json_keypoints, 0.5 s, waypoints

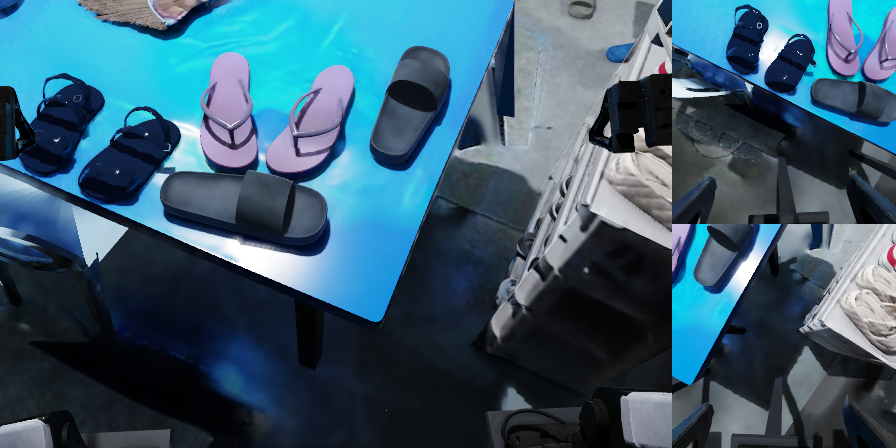R 275 -322 293, 44 2 -90, 3 -100 0, 92. L 274 344 306, 47 -5 -88, -1 -100 5, 92. Camera -76 36 729, 50 -6 -86, -6 -100 4
{"right": {"points": [222.4, -323.7, 400.8, 273.6, -265.8, 293.4, 277.3, -377.6, 293.1]}, "left": {"points": [217.5, 349.6, 411.8, 273.4, 288.3, 308.7, 274.7, 400.0, 303.6]}}

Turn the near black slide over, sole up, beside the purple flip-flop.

{"right": {"points": [210.8, -123.6, 327.8, 285.0, -72.0, 231.1, 270.7, -182.8, 225.7]}, "left": {"points": [201.5, 326.5, 383.9, 266.5, 226.8, 326.0, 296.7, 328.9, 291.9]}}
